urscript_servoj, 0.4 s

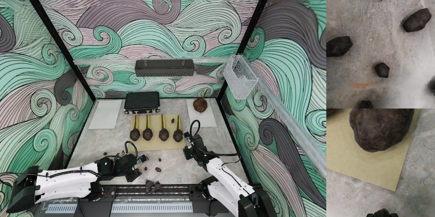R joints 21 53 21 -20 -1 -2, 233 -211 71, 57 24 -78, 39 -92 1, 14. L joints -66 60 27 -28 -4 -6, 112 85 66, 27 -42 -86, -86 -52 -2, 59. Camera -128 -67 880, 65 0 -76, -1 -100 -1
servoj([0.3728, 0.9293, 0.3724, -0.3507, -0.0174, -0.0291]) # right
rq_move(216) # right
servoj([-1.1512, 1.0456, 0.4753, -0.4852, -0.0782, -0.0976]) # left
rq_move(93) # left

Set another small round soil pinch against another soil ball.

servoj([0.3004, 1.0404, 0.3669, -0.1606, -0.1135, -0.1186]) # right
rq_move(227) # right
servoj([-1.1471, 1.0379, 0.4761, -0.4644, -0.0480, -0.0901]) # left
rq_move(94) # left
